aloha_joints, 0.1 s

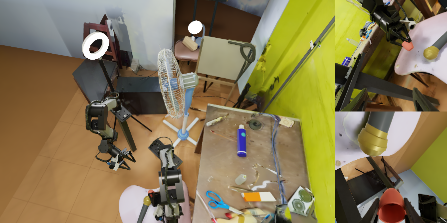R joints -129 136 57 -47 36 12, -198 -321 -95, -16 73 -66, -72 38 59, 35. L joints -137 135 34 77 -55 29, -178 -126 -13, 17 -96 -23, -68 5 -73, 66. Camera -278 -524 1127, 38 37 -85, 70 -71 0
[-2.389, 2.361, 0.590, 1.349, -0.955, 0.503, 0.71, -2.250, 2.373, 1.002, -0.817, 0.622, 0.217, 0.37]

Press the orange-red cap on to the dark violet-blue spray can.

[-2.389, 2.361, 0.590, 1.349, -0.955, 0.503, 0.71, -2.236, 2.456, 1.010, -1.071, 0.798, 0.361, 0.00]
